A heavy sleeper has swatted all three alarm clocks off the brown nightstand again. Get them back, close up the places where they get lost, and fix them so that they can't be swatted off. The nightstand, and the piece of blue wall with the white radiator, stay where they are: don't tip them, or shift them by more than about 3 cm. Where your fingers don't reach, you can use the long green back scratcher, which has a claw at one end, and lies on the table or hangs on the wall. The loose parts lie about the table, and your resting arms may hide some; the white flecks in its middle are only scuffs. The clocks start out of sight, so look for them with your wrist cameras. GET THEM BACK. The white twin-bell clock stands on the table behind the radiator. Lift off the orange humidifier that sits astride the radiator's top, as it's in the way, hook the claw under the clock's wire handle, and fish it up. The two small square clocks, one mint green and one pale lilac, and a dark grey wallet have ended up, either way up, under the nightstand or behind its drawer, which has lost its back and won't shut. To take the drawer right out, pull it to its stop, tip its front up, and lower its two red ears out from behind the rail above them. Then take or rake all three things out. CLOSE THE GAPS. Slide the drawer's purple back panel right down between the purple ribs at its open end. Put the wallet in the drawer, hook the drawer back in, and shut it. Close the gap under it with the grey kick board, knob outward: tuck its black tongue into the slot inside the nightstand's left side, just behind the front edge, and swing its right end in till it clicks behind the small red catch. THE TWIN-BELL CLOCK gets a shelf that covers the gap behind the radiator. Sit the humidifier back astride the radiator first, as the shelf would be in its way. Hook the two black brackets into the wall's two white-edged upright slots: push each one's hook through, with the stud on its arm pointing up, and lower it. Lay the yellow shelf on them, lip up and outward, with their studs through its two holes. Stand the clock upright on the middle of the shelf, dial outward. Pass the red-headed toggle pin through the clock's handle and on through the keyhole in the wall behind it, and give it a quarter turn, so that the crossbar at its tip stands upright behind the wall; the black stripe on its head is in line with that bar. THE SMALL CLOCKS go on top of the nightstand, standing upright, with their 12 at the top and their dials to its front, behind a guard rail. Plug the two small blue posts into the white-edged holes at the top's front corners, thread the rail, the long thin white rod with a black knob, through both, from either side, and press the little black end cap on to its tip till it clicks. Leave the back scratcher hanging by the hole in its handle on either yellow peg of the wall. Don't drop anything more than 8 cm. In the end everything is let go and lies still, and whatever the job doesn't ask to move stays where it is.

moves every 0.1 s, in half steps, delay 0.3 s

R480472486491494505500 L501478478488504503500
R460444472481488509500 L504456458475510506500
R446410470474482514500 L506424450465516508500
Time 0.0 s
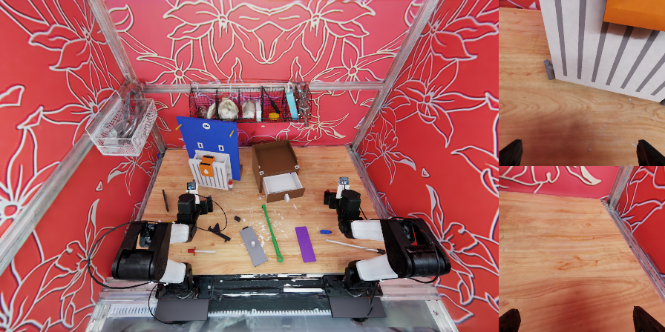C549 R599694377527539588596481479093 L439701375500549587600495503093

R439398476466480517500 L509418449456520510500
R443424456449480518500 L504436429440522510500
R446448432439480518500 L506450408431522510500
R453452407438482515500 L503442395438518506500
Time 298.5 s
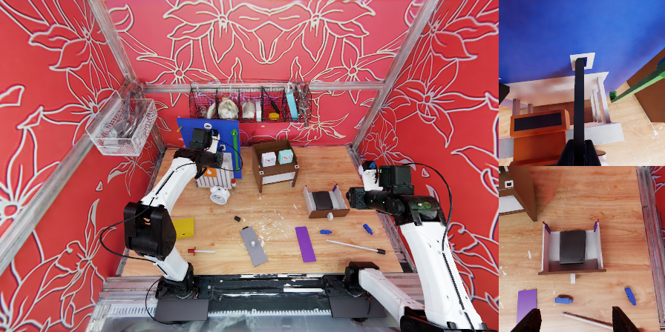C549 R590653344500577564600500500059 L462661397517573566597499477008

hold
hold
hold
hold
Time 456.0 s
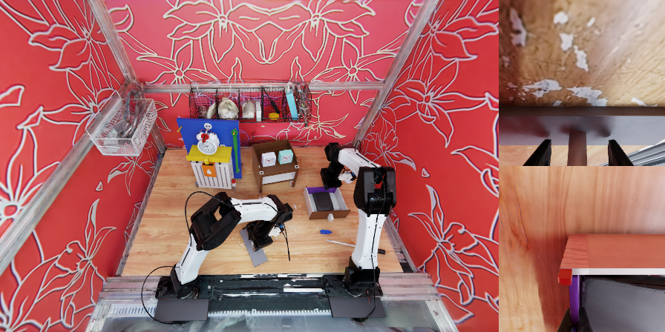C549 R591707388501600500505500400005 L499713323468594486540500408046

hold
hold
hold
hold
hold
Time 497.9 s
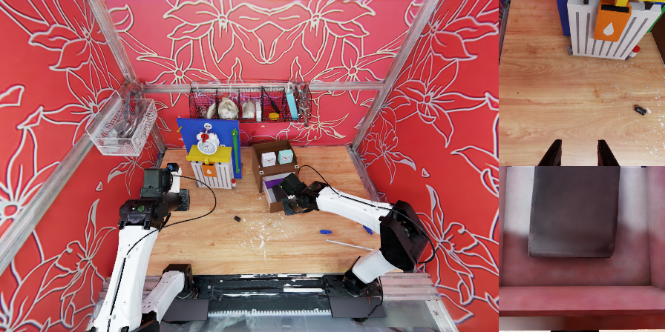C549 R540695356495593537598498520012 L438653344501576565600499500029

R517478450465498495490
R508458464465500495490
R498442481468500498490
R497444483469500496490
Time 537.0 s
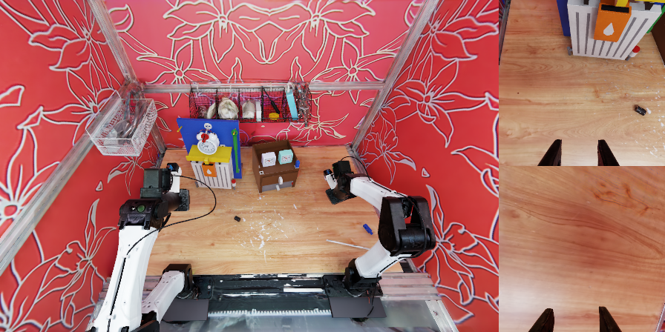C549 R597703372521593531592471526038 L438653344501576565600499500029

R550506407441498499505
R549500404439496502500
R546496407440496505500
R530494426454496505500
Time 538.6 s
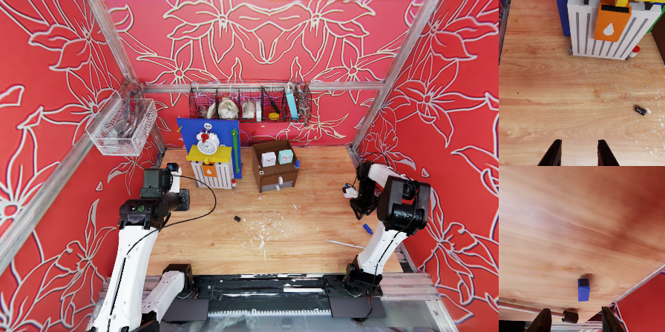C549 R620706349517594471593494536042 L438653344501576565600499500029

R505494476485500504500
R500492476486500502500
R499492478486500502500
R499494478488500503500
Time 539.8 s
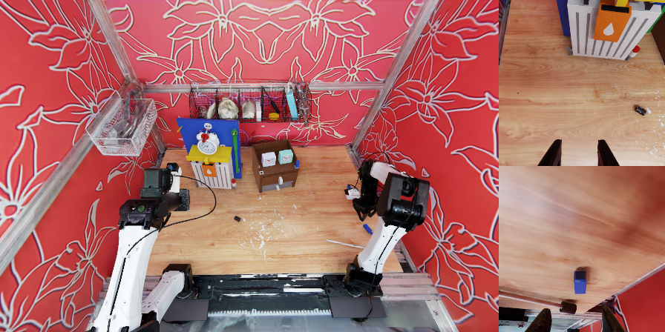C549 R622706347515591462593499536042 L438653344501576565600499500029

hold
R508520497504500500500
R513536495
R516548490505498498500
R516548490505496498500
R513544495507494499500
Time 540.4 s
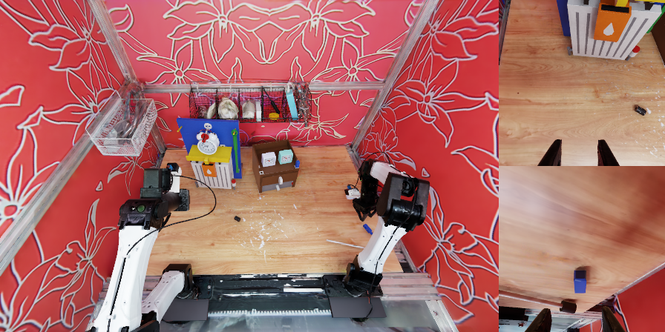C549 R622706347515591462593499536042 L438653344501576565600499500029

R512530503507494499500
R507524499504496500500
R503522495
R501524485497500501500
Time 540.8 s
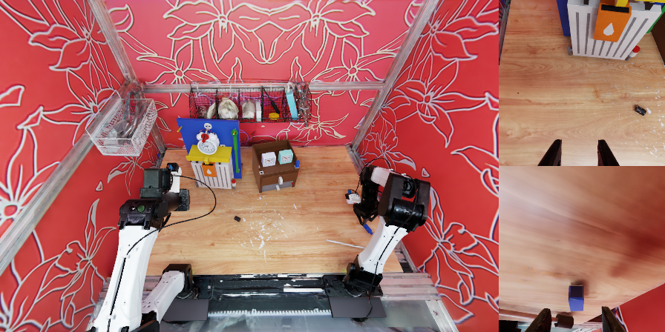C549 R624712345516592463593499536042 L438653344501576565600499500029

R500524482
R501522483
R500522482497500501500
R500518487
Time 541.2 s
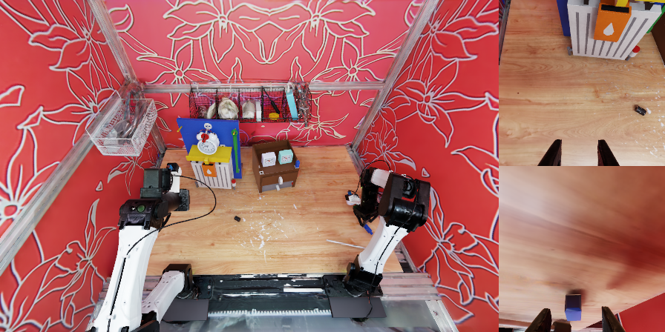C549 R625714345516592465593498537042 L438653344501576565600499500029

R501514494
R501512494
R501510494
R501510494
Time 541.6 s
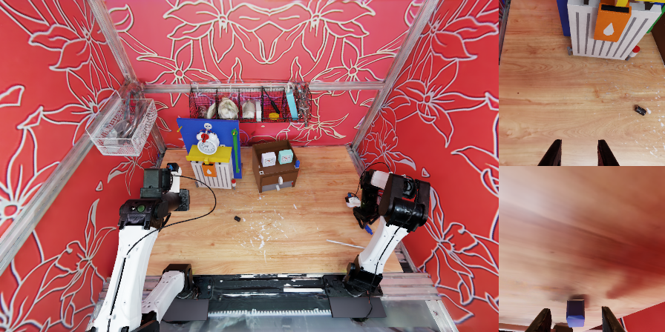C549 R625715343516592463593499536042 L438653344501576565600499500029

R499510493
R498508495
R499506497
R500502500
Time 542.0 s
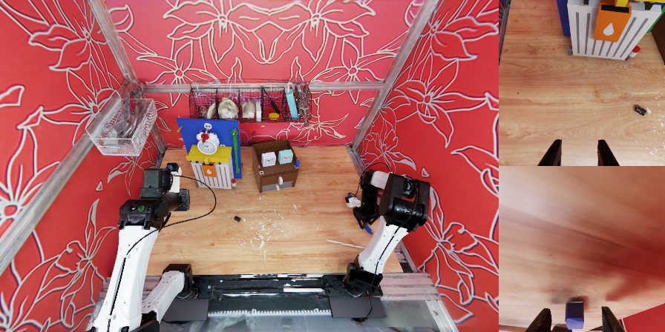C549 R625716343516592463593499537042 L438653344501576565600499500029

hold
hold
hold
R500500500499500502460
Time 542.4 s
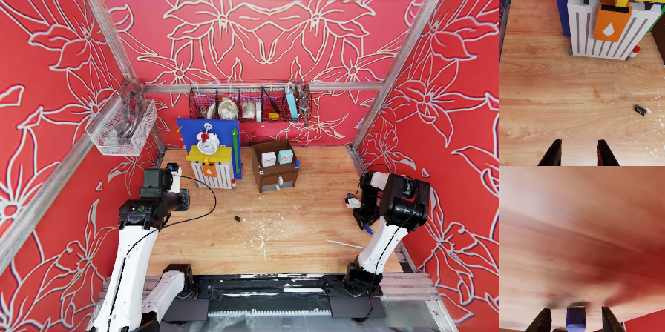C549 R625717342516592463593499537042 L438653344501576565600499500029

R501500498499500502460
R500500500500500500478
R498498499500500500488
R498500499500500500488
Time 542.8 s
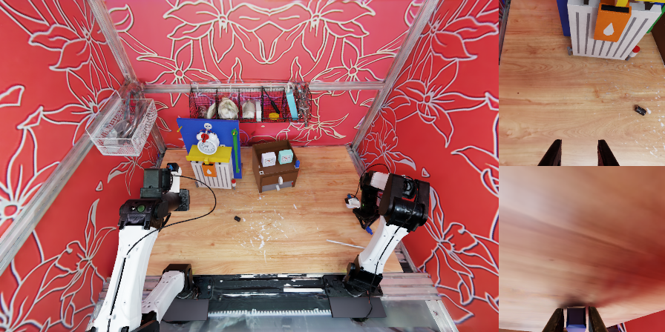C549 R625717342516592463593499537017 L438653344501576565600499500029

R498500499500500500488
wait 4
R494468493497504501490
R490436489496508503490
R478400505511508494490
R466372530531506486490
R453366549546500482490
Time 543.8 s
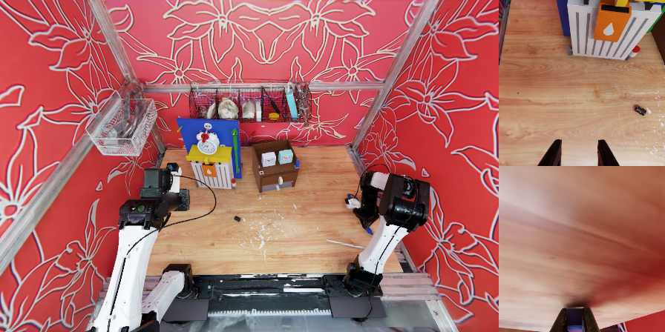C549 R624716341515591461593500537013 L438653344501576565600499500029

R442374557551496482490
R440398558552496484490
R438412562551500486490
R441424565552502489490
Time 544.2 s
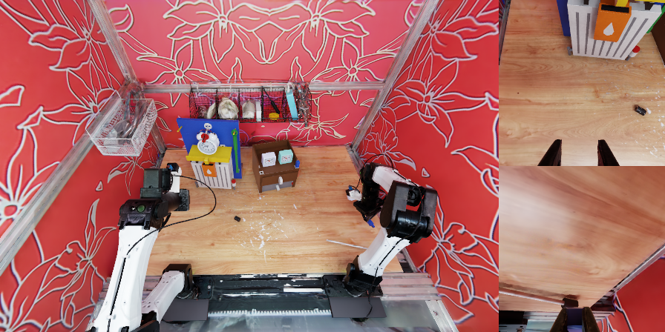C549 R620700345521594474592489537013 L438653344501576565600499500029

R444430573555502491490
R460440565548504492490
R459440569552504493490
R454440574554504494490
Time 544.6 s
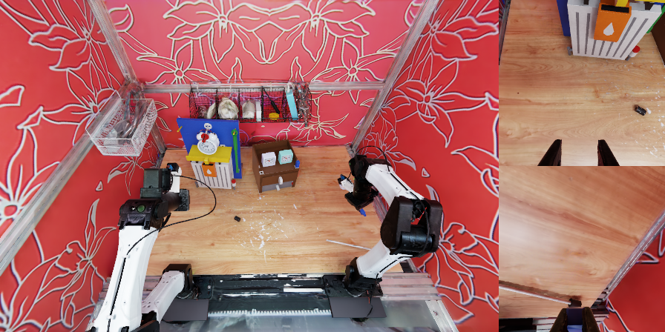C549 R609689352528596495589476539013 L438653344501576565600499500029

R455440572553504496490
R450438574554504499490
R447438575555504501490
R448440573552504502490
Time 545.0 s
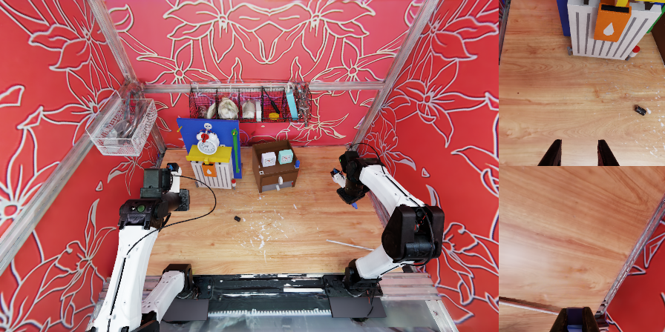C549 R601684358530595511587468536013 L438653344501576565600499500029

R441436574555504506490
R437434574556504508490
R435432573557504511490
R428430572558504514490
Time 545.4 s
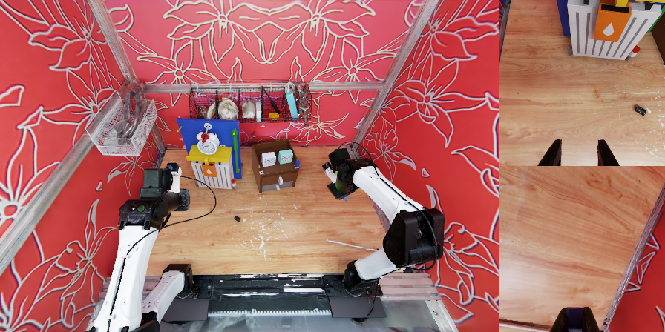C549 R592681365530591527587462533013 L438653344501576565600499500029

R427428572557506516490
R427428567556504517490
R421428565554504521490
R417428563555504524490
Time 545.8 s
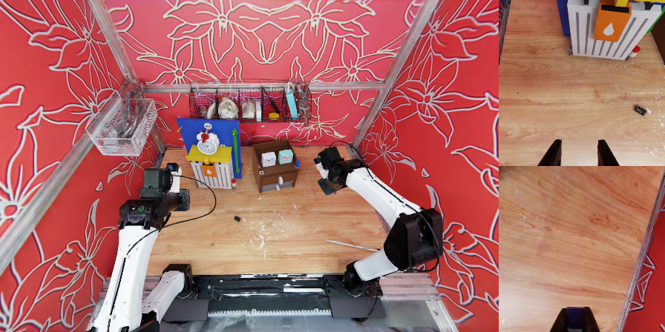C549 R582677372527586542587459528013 L438653344501576565600499500029

R415428559553504525490
R412428556552504526490
R411432553550504530490
R409434552549504532490
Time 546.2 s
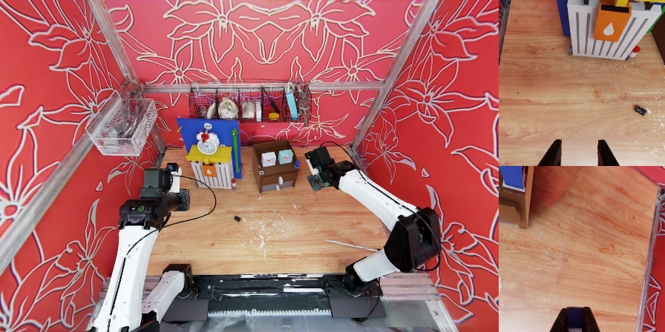C549 R569673378520580557589461524013 L438653344501576565600499500029

R406438549546504533490
R404442545544504534490
R404442541543504536490
R403440538542504537490
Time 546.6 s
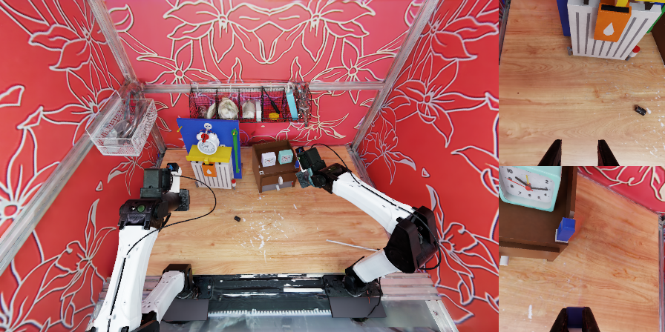C549 R556668382511571570592466520013 L438653344501576565600499500029

R402438536541504539490
R399436532540502541490
R427440528534504536490
R427440528533504538490
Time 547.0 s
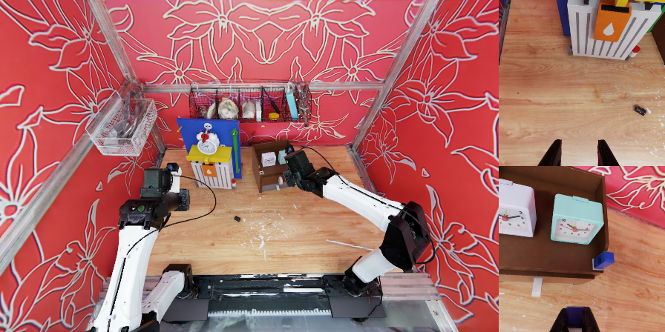C549 R542665384502563578595474518013 L438653344501576565600499500029

R424440526532502539490
R413442525532500539490
R420444520530500536490
R433448526527502532490
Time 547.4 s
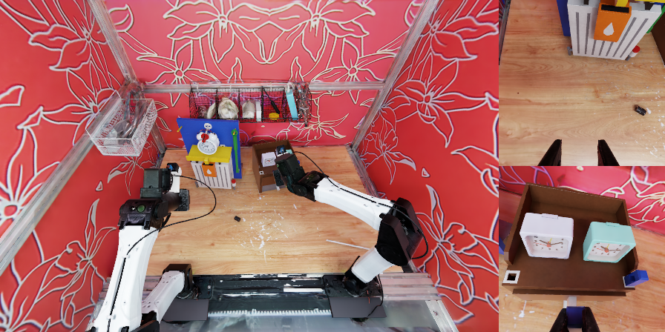C549 R530664386495555583597482518013 L438653344501576565600499500029

R447448533525504532490
R453448535524504529490
R455444534522502528490
R457438531522502528490
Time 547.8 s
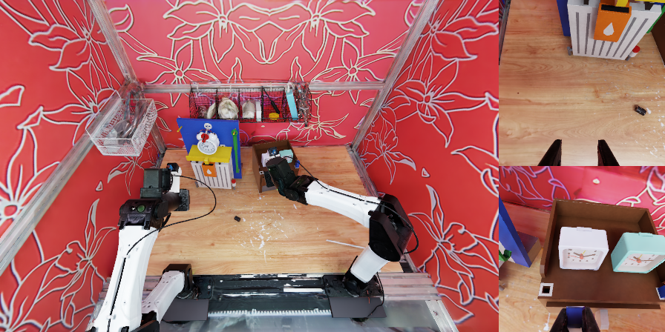C549 R520665387488550586597489520013 L438653344501576565600499500029

R459434527522502528490
R459436525521500525490
R460440523519500525490
R462442524519500525490
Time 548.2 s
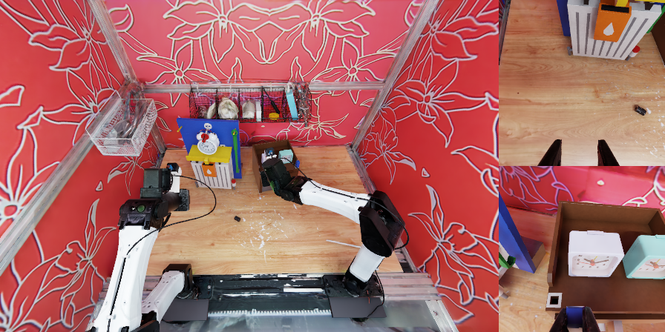C549 R517667389487548587598492519013 L438653344501576565600499500029

R464442521519500525490
R469440519518500522490
R473438516518500522490
R475438515517500521490
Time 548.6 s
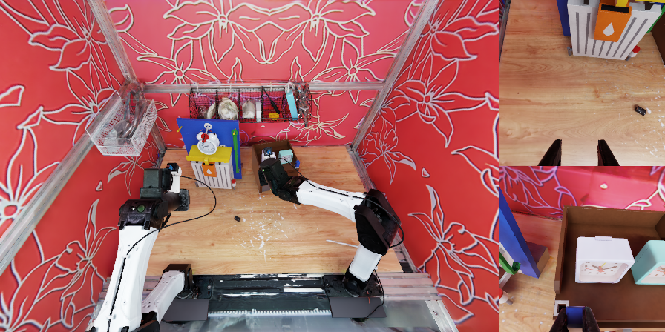C549 R515667391486547587598494519013 L438653344501576565600499500029

R475438515517500521490
R475440515517500521490
R478446514516500518490
R485462508511500514490
